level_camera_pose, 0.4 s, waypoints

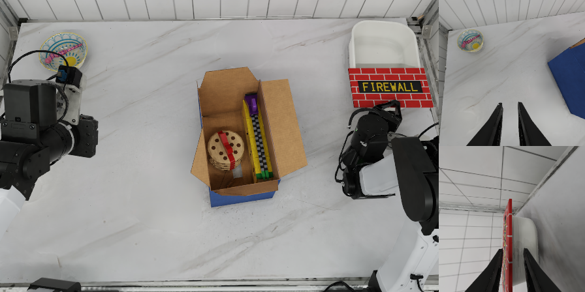R 403 779 436, 63 18 75, -1 97 -22, 34. L -253 648 330, 11 77 63, 99 -1 -17, 25. Camera 846, 0 91 40, 100 0 0
R601695359563518575499597478034 L437662332511577563599499483025

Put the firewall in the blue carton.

R601694360562517577500598478035 L437662332511577562599499483025
